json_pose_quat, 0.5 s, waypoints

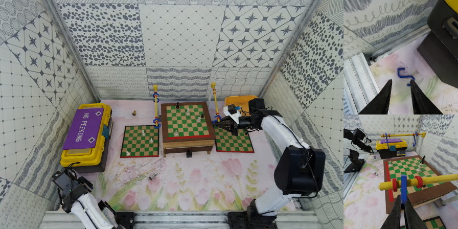R 366 -172 236, 19 92 -35, 98 -20 1, 5. L 118 469 72, 30 49 -82, 85 -53 0, 36. Camera -99 49 879, 63 -1 -78, 0 -100 1
{"right": {"position": [0.366, -0.172, 0.236], "rotation": [0.358, -0.635, -0.523, -0.442], "gripper": 0.005}, "left": {"position": [0.118, 0.469, 0.072], "rotation": [0.148, -0.832, -0.464, -0.265], "gripper": 0.036}}

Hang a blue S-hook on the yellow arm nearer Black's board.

{"right": {"position": [0.367, -0.199, 0.234], "rotation": [0.369, -0.635, -0.518, -0.439], "gripper": 0.000}, "left": {"position": [0.118, 0.470, 0.073]}}
